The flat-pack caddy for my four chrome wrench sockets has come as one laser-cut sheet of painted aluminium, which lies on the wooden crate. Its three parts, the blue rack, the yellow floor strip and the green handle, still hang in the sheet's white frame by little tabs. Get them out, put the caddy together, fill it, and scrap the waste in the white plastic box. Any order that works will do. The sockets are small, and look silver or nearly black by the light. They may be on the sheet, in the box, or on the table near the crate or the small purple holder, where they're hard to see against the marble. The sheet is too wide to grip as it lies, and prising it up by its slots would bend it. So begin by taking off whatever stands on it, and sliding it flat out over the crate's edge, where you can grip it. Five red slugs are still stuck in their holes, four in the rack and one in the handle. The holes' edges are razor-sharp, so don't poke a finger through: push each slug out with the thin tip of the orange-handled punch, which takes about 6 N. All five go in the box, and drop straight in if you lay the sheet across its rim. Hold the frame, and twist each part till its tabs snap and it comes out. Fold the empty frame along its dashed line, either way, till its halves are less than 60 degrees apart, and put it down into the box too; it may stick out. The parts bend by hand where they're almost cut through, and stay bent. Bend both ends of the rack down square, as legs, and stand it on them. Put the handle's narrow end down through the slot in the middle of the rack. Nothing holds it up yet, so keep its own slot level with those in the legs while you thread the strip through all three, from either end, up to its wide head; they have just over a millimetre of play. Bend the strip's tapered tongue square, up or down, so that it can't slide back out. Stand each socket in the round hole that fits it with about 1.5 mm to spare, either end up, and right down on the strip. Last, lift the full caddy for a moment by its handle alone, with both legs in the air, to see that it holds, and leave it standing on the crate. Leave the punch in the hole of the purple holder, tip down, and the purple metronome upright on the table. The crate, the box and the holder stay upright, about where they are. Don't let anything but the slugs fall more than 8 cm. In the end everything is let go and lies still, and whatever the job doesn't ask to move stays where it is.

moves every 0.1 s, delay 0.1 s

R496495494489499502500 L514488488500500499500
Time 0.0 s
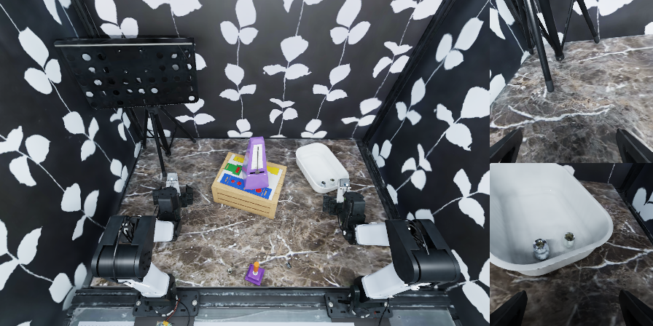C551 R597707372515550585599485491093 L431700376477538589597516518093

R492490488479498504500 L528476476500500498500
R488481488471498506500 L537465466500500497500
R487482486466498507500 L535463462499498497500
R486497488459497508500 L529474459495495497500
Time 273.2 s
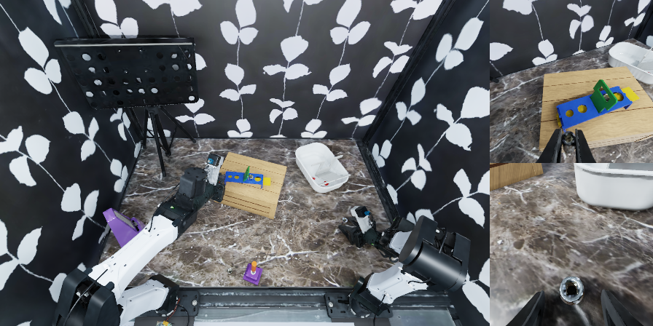C551 R601717347452553570583501556058 L483665366538542583591499458012

R497508496 L511510520503501500500
R497506496 L511504516504501500500
R497506496 L510502515505501499500
R497506495 L509501514504501499500
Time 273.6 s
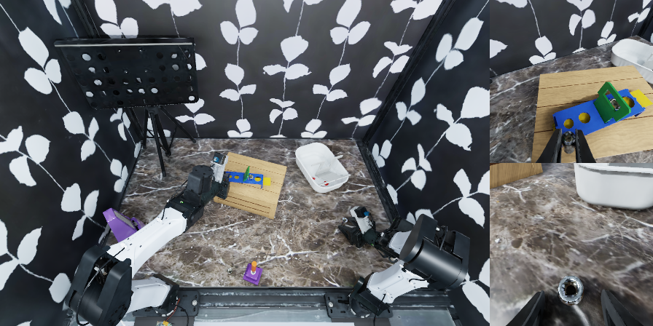C551 R601717347452553570583501556058 L486671371538543582591499458012

R497507495 L508498510504501499500
R497506495 L506499507504501500500
R497506495497501501500 L505500505504501500500
R498506495496501501500 L505504505503501500500
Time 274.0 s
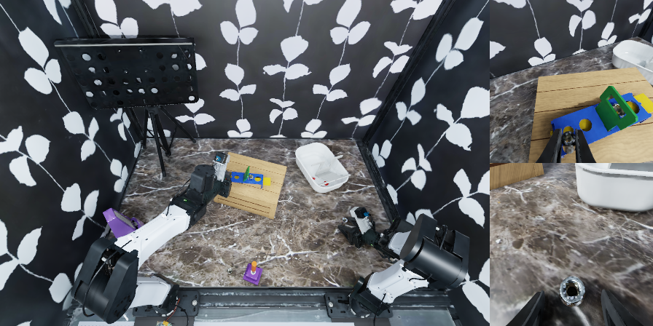C551 R600717347452551571582500557058 L487671373538541583591500458012

R499506496496501501500 L505509504
R500506496496501500500 L504512502
R500506497496501500500 L503511500
R500506497496501500500 L502511499
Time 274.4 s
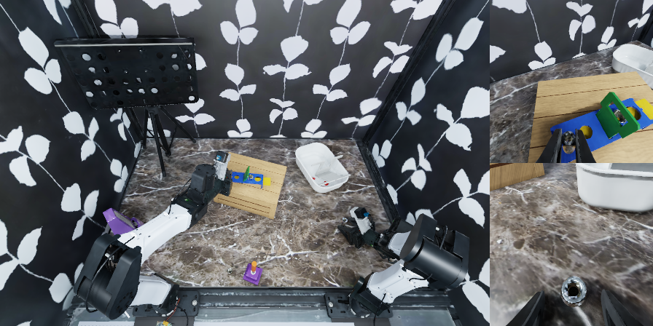C551 R600717347451551571582500557058 L488671375539539584591500458012

R500506497496501500500 L502511498
R500505497497501500500 L502512498
R500505497497501500500 L502512498
R500505497497501500500 L502512498
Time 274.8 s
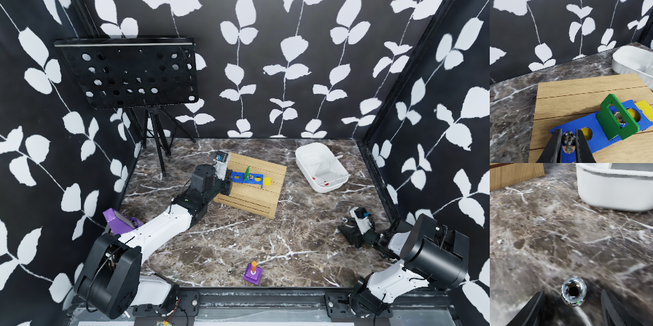C551 R600717347451551571583500556058 L488671375539538584591500458012

R500505497497501500500 L501511498
R500505497497501500500 L501506499
R500505497497501500500
R500505497497501500500
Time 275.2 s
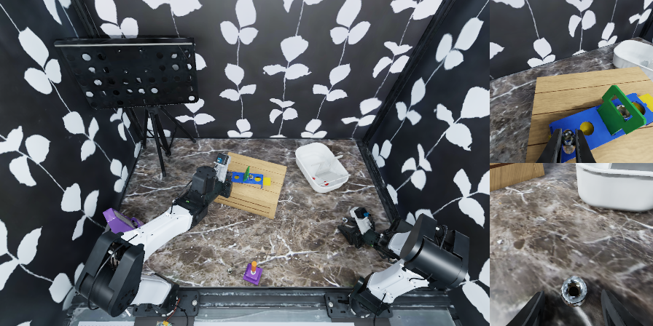C551 R600717347451551571583501556058 L488674375538540583591500458012

R500505497497501500500
R500505497497501500500
R500505497497501500500
R500505497497501500500
R499501498497501499494 L500505503
R499498499497501499494 L500509505500501500500
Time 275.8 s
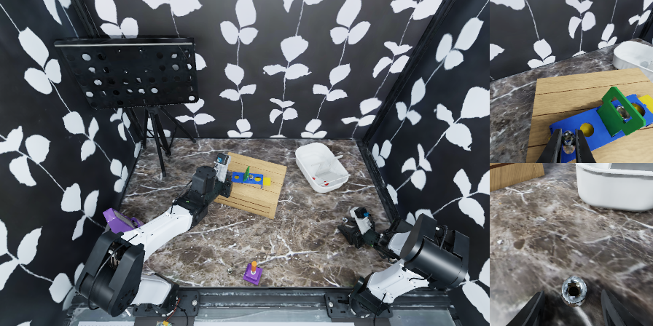C551 R600718347451551571583501556057 L488674375538539584591501458012

R499496500 L500510505
R500493501498501499492 L501508503
R500491502499501499492 L501504501
R500489503 L500503501
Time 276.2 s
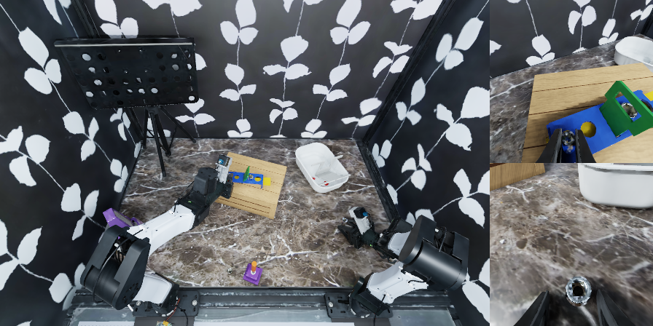C551 R599718346452553569583503556047 L489678376538540583591501458012

R500489505 L500506500
R501489505 L500508500
R502489506 L500510499
R502489506503500499500 L499509498
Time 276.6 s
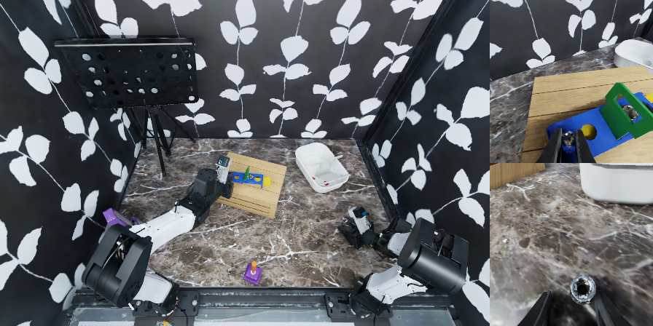C551 R599718345452555568583504555045 L489678376539537584591501458012

R503489507504500499500 L499509498
R503489507504500499500 L499509498497501500500
R503490507504499499500 L499509498497501500500
R503491507504499499500 L499509498497501500500
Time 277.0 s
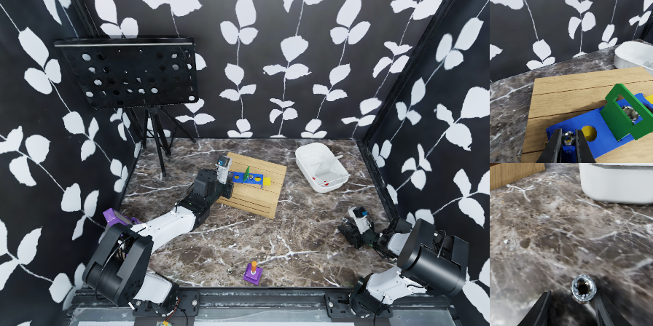C551 R599717345452556568584505555045 L489678377539536585591501458012

R502493506503499499500 L499509497497501501500
R500495503 L499509497496501501500
R499496502 L499509497497501501500
R500498501 L499509497497500501500
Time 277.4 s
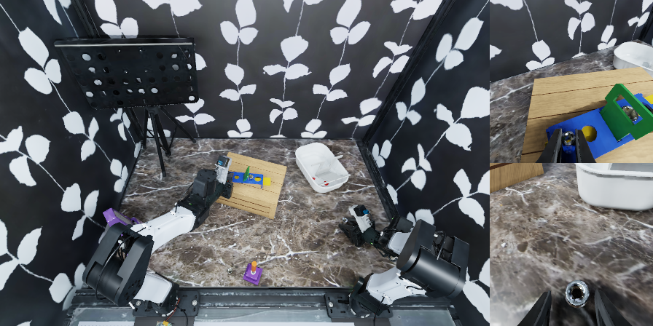C551 R599716346453555569583503555045 L489678377540536585590501457012

L499509497497500501500
L499508498497500501500
L499508498497500501500
L499508498497500501500
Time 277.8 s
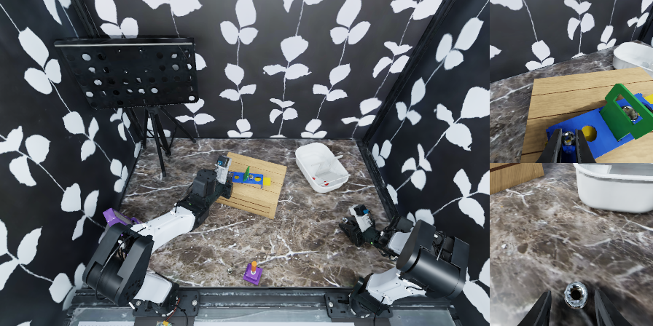C551 R599715347452554569583502555045 L489678377540536584590501457012

L499508498497500501500
L499508498497500501500
L499508498497500501500
L499508498497500501500
L499507498497500502500
R501501501500500500486 L499508500497500502500
R502501502500500500486 L499506503
